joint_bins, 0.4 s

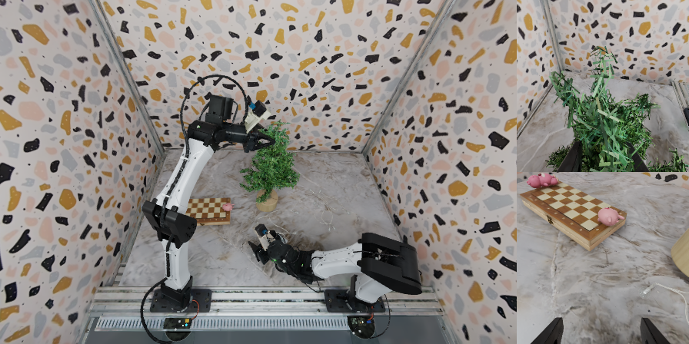R joints 71 92 31 32 26 12, 198 45 78, 67 59 -45, 68 -74 5, 64. L joints -22 114 135 -53 55 26, 396 10 411, 16 -94 -29, -98 -18 4, 29. Camera -130 67 873, 64 -3 -77, 0 -100 4

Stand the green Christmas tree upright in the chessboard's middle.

130 126 109 158 123 121 178 128 128 137 118 128 129 0
